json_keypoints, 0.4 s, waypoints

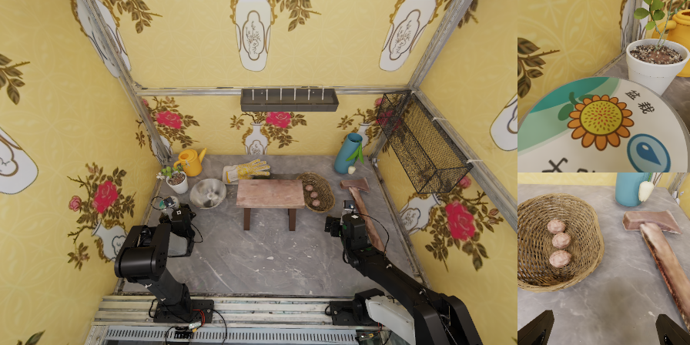R 316 -285 96, 84 -11 -54, -10 -99 4, 88. L 362 424 75, 74 60 -30, 62 -79 -7, 73. Camera -95 25 890, 63 3 -77, 1 -100 -2
{"right": {"points": [215.2, -272.0, 159.9, 321.2, -231.2, 93.4, 310.0, -338.9, 97.7]}, "left": {"points": [273.5, 351.9, 111.0, 390.6, 387.8, 71.4, 333.4, 460.8, 77.7]}}

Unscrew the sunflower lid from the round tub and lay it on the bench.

{"right": {"points": [143.1, -210.8, 225.7, 224.2, -150.8, 141.0, 240.1, -257.7, 150.0]}, "left": {"points": [215.4, 336.0, 133.3, 323.7, 303.7, 75.6, 317.9, 385.6, 77.4]}}
